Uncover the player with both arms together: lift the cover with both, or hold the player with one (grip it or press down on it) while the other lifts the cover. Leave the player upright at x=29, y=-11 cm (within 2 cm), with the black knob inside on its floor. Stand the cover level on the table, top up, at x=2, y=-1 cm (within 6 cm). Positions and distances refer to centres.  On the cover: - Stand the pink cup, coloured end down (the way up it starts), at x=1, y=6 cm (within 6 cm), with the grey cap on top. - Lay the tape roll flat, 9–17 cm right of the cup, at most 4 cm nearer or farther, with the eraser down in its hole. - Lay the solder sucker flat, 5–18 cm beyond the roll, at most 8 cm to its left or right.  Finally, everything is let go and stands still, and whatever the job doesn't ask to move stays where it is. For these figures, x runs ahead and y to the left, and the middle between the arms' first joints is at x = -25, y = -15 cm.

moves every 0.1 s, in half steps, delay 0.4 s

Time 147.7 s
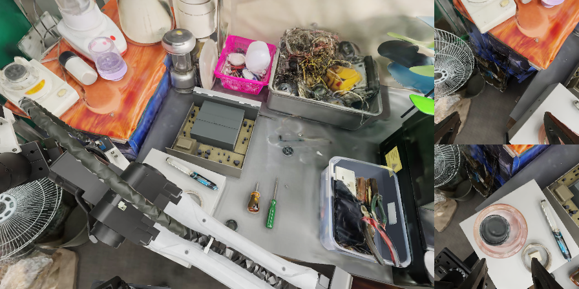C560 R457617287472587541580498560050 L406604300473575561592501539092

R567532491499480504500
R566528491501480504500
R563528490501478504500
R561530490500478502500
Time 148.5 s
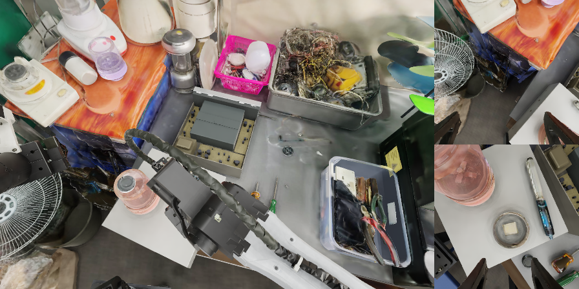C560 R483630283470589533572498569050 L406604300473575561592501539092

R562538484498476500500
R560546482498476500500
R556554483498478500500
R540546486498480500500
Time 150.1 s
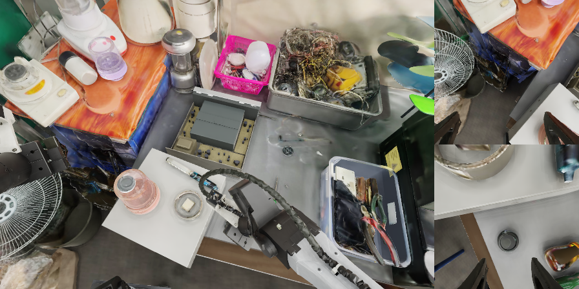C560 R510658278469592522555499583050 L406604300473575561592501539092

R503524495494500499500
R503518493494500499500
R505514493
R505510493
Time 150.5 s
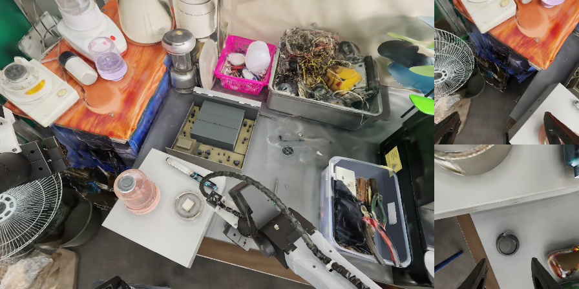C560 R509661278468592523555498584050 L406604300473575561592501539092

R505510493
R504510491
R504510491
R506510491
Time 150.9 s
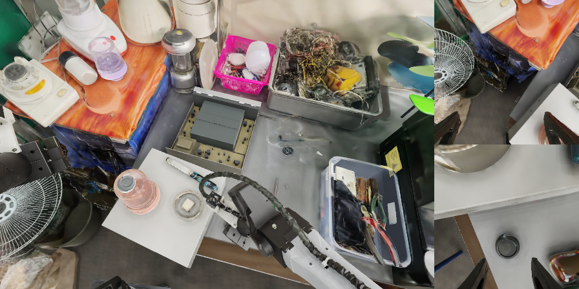C560 R509662278469592522555498584050 L406604300473575561592501539092

R506510491
R506510491
R506510491
R506510491
R505510493
R503506493
R501504496
R501504496
R501504496
R501504496
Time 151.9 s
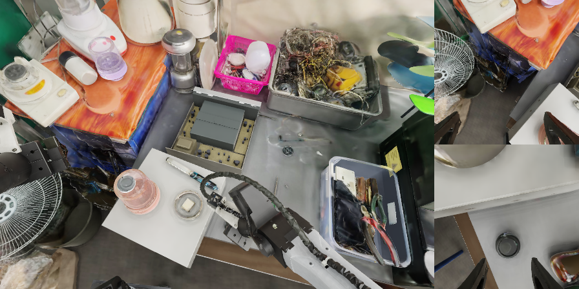C560 R510663278469592521555499584050 L406604300473575561592501539092

R501504496
R501504496
R501504496
R502502498
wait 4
R502506500501500504506
R502512502504498507506
R501512504505498507500
R493508507508498509500
R488502513510498508500
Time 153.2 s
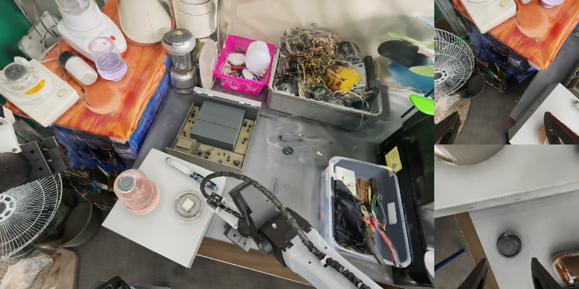C560 R510663277468593520555500584051 L406604300473575561592501539092

R490502512510500508500
R492504512507500507500
R492506512507500505500
R492504512507500505500
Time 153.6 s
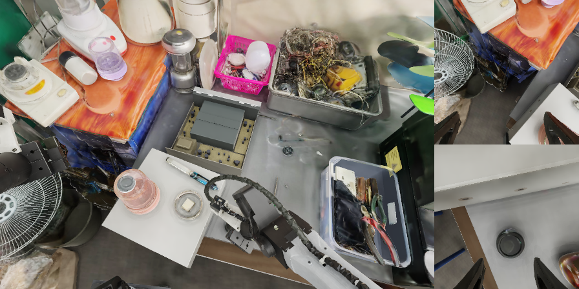C560 R511667276467593519555502584055 L406604300473575561592501539092

R492508510505500503500
R494510509
R494510509
R493512507
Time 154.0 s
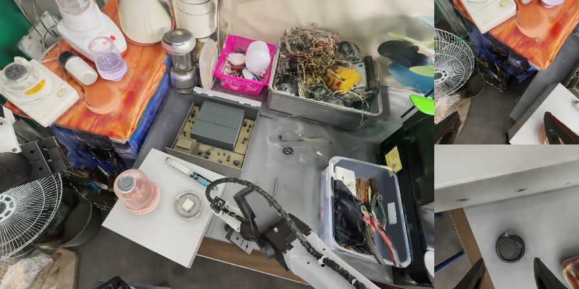C560 R511669276466592520554502584055 L406604300473575561592501539092

R493512507505500503500
R493510507505500503500
R494510509505500503500
R494510509505500505500
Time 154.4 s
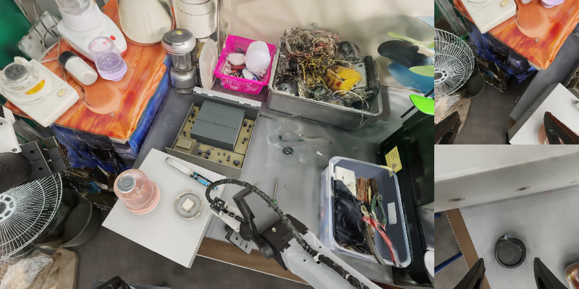C560 R511671277466592520554502584055 L406604300473575561592501539092

R494510509505500503500
R493510507505500503500
R500500500500500500500
R500500500
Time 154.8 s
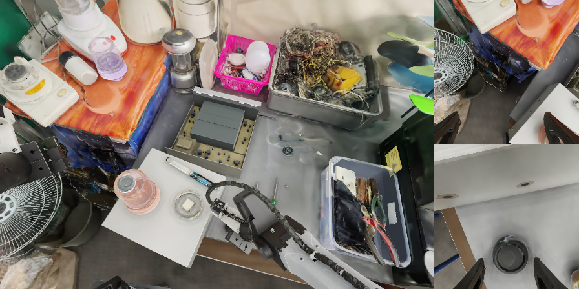C560 R511673276466592520554502584055 L406604300473575561592501539092

hold
hold
R500500498500500500460
R500500500500500500460
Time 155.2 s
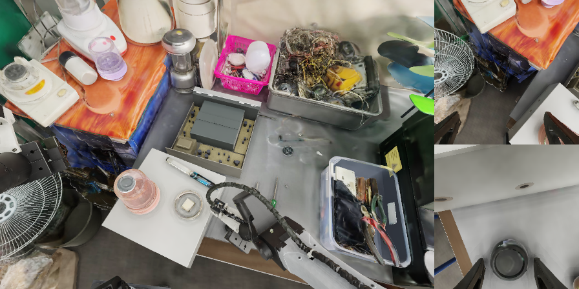C560 R510674277465591521554501584055 L406604300473575561592501539092

R500500498500500500461
R500500498500500500461
R500500498500500500461
hold
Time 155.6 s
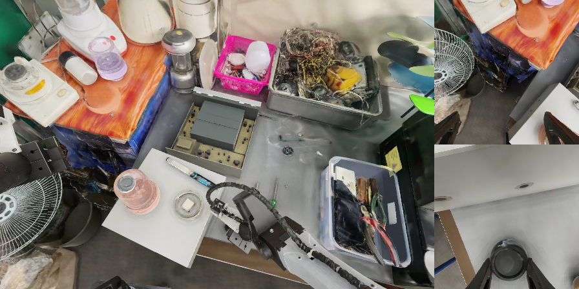C560 R511674277465591521554501584039 L406604300473575561592501539092

hold
R500452498
R500406498
R498368511500496502490
R498352523505492503490
R511386537498488500490
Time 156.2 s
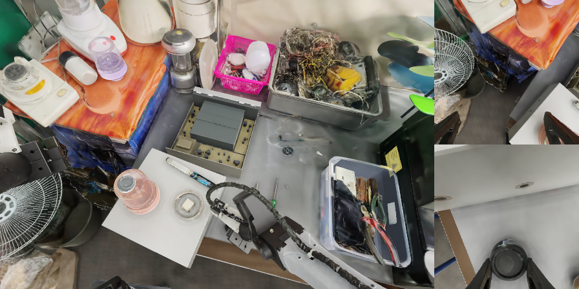C560 R511674277465591521554501584039 L406604300473575561592501539092

R521420547495484495490
R524456560493484495490
R519476568495482497490
R516484572498482498490
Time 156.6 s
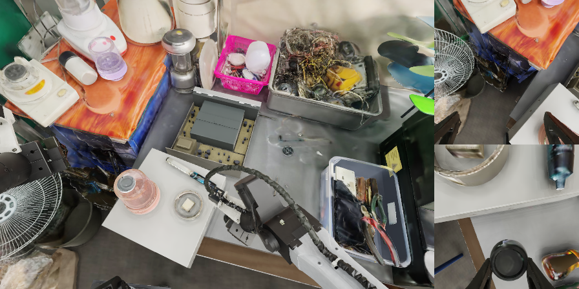C560 R510656281463590523553500585039 L406604300473575561592501539092

R506484550500484502490
R503480556503484504490
R505480564503486504490
R509480586505486503490
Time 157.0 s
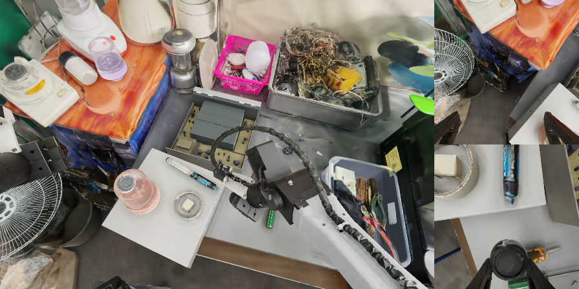C560 R514649292465592518550502587039 L406604300473575561592501539092

R507484566505490503490
R506484562503488504490
R507482564500488502490
R508482584503486504490
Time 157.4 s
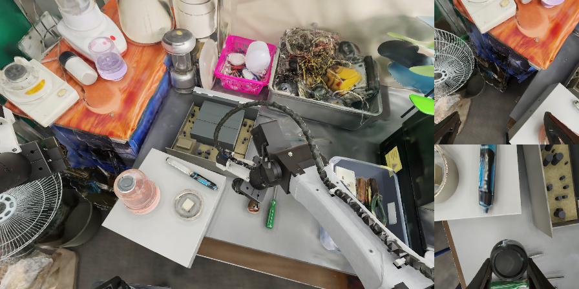C560 R515648302464592515545503589039 L406604300473575561592501539092

R508488562502490502490
R511490555500488502490
R510488559498488502490
R511486575500488502490
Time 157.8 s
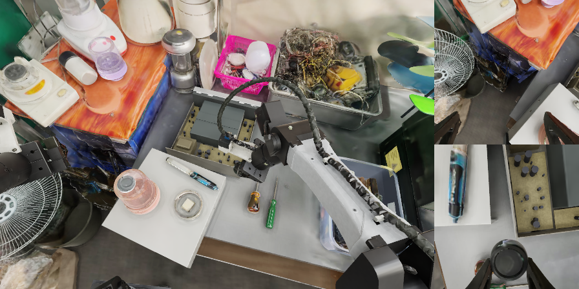C560 R517647315463592515541502591039 L406604300473575561592501539092

R510494553498490502490
R507508533496490503490
R505514524496488503490
R504516530498488502490
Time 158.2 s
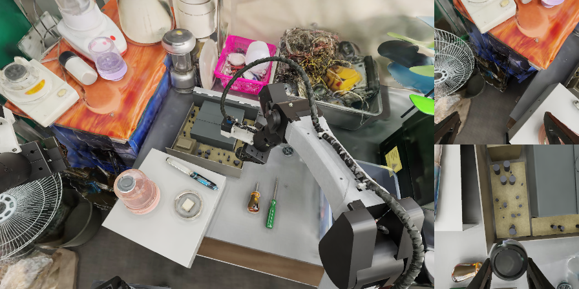C560 R519646327462591514538501593039 L406604300473575561592501539092

R502510522498492502490
R500512510498494502490
R498512502498494502490
R496514503501494504490
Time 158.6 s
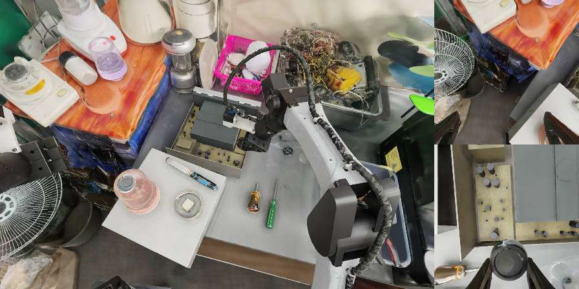C560 R521647334461591512534501594039 L406604300473575561592501539092

R498520502
R498526502
R499526504
R497522507500496502490
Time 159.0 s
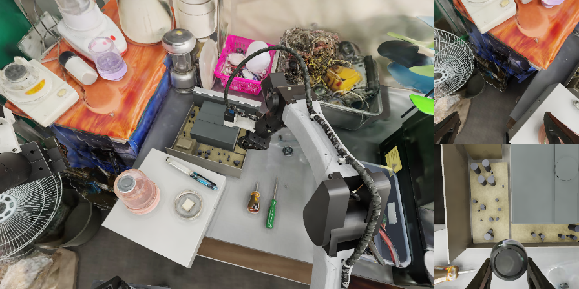C560 R521650336461592511531502595039 L406604300473575561592501539092

R497516507
R499512506
R499508504
R499508504
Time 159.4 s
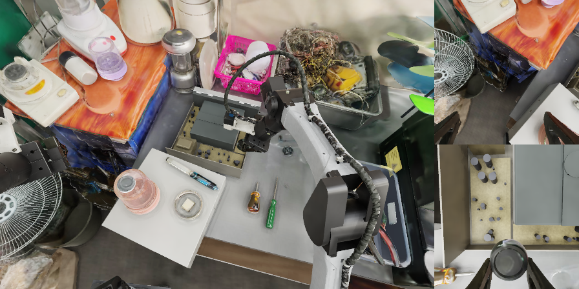C560 R521653336461592510530503596039 L406604300473575561592501539092

R499508504
R499508504
R499508504
R498508502
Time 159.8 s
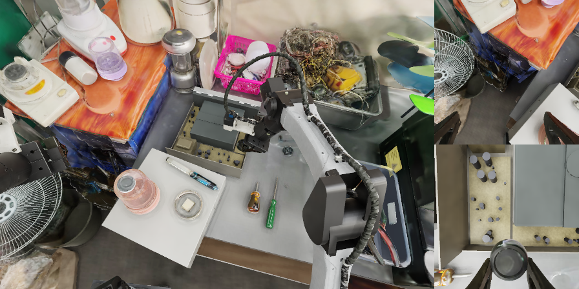C560 R521654336461592509528502596039 L406604300473575561592501539092

R499508504
R499508504
R498508502
R498506502
R498506502
R498506502
R498506502
R498506502
R498506502
R500506502
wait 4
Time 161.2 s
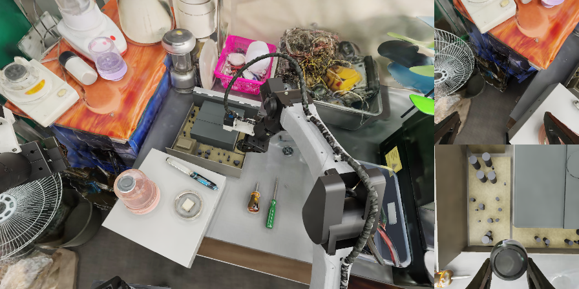C560 R521654336460591509528502596039 L406604300473575561592501539092

R496506501499500496490
R495510503498500490490
R493512504498500488490
R497512505499502486490
R496510503501500485490
R494504501502500487490
R496508503502502489490
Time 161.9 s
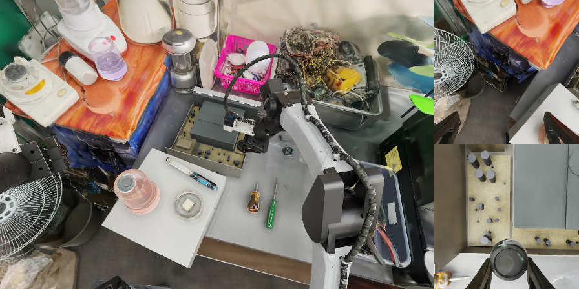C560 R521656336461592508528503596039 L406604300473575561592501539092

R498512502502502491490
R499512504500502492490
R498516500500502492490
R496518501501502494490
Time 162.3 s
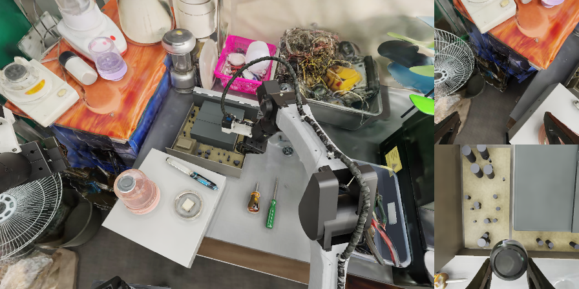C560 R521658337464593508528503596039 L406604300473575561592501539092

R494516501501502494490
R494516501501502494490
R493516504503502493490
R494518501501502494490
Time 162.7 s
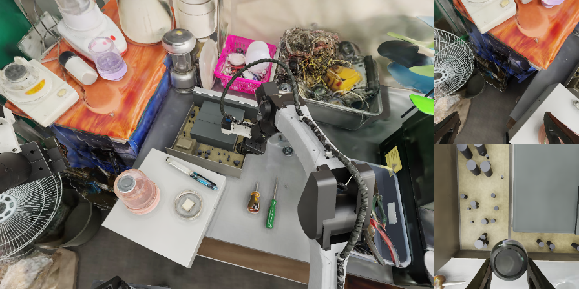C560 R521660337465593508528503596039 L406604300473575561592501539092

R494520501501500494490
R494520501501500494490
R496518501501500494490
R496522499501502494490
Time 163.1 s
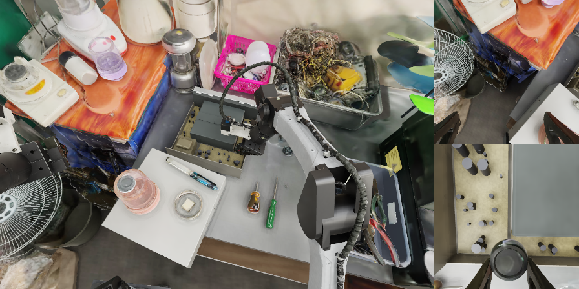C560 R520662337465593508528502596039 L406604300473575561592501539092

R496522499501502494490
R496520499501502494490
R496516503501500494490
R496520501501500494490
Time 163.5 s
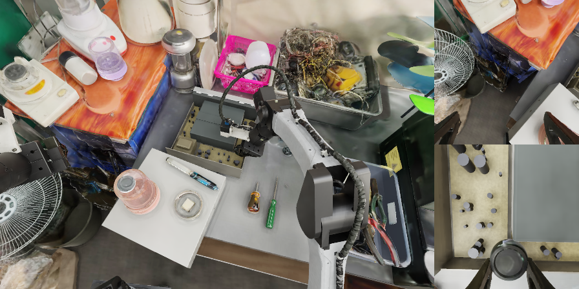C560 R520664337465593508528502596039 L406604300473575561592501539092

R496524499501500494490
R500500500500500500490
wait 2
R494500501
R490496502
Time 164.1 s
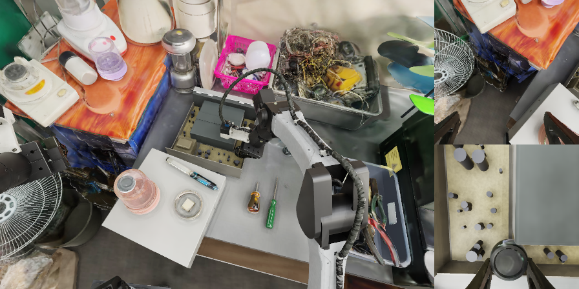C560 R520666337465593508528503596039 L406604300473575561592501539092

R488492502
R489494504502500498490
R487494507501500496490
R487500507501500494490
R489504504501500494490
R495506503501502494490
R496510503501502494490
R498512502503502493490
R498518502503502493490
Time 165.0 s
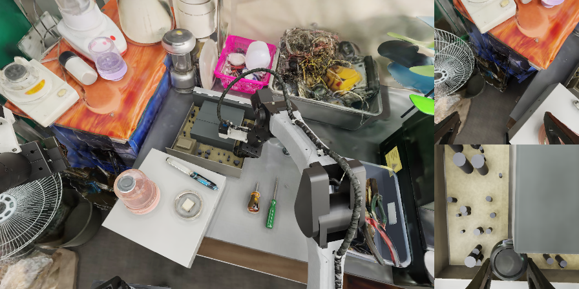C560 R519666337465593508528502596039 L406604300473575561592501539092

R498522502
R496518503
R498518502
R498522500
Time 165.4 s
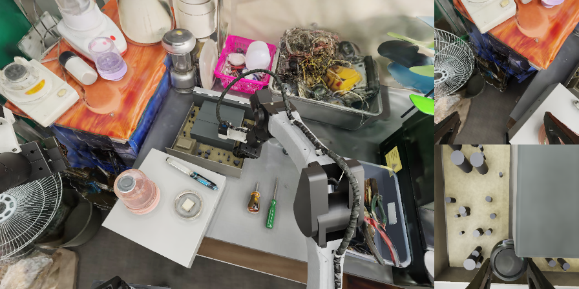C560 R519668337465594508528502596039 L406604300473575561592501539092

R498520500
R498522502
R500528500
R500500500500500500490
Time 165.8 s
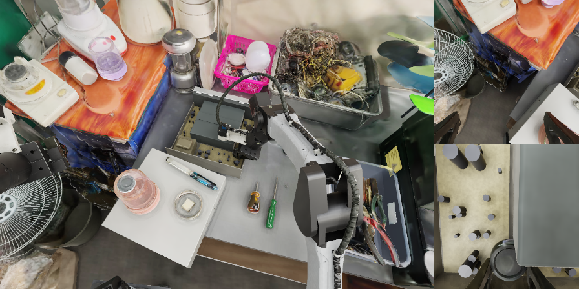C560 R519670337466594508528502596039 L406604300473575561592501539092

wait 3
R498500500500500500514
R498500502500500500508
R498500502500500500507
hold
hold
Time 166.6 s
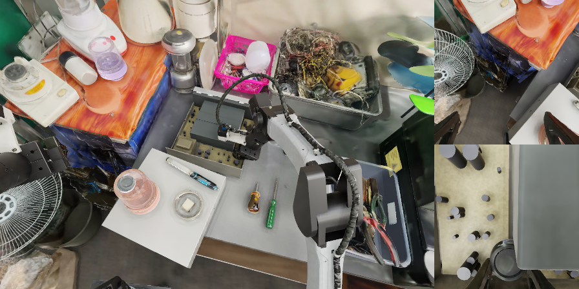C560 R519670337466594508528502596039 L406604300473575561592501539092

hold
hold
R508468498
R512438498
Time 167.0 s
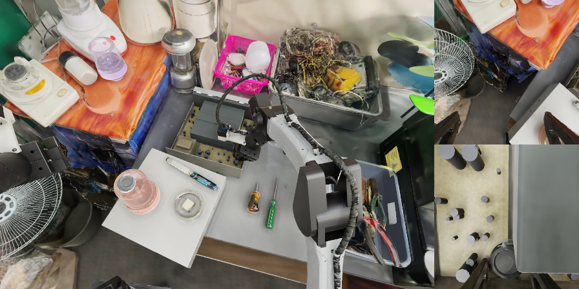C560 R518670338465593508528502596047 L406604300473575561592501539092

R519412494
R520396488
R538392466500506500500
R551386451501512504500
R570378429504520507500
R578374419506524509500
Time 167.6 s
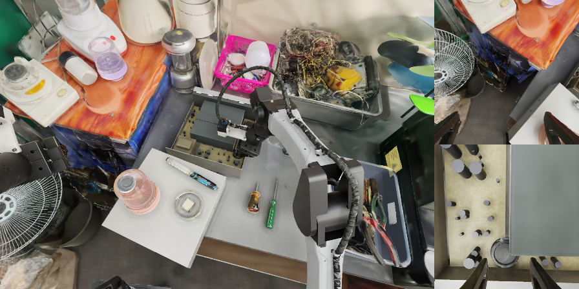C560 R518664339465593509528502596047 L406604300473575561592501539092

R580380411506528511500
R576388412507530513500
R574396410507530513500
R574400410505530515500
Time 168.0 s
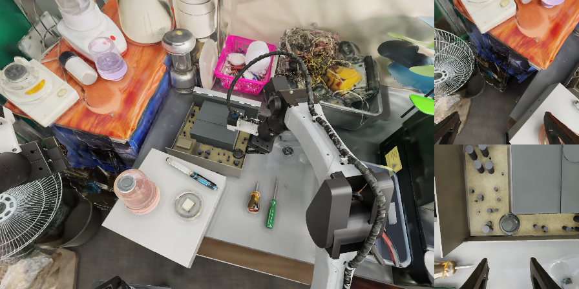C560 R526650333465593511533501594047 L406604300473575561592501539092

R572400410505528515500
R571402406505528515500
R543434426500518512500
R514464448498508509500
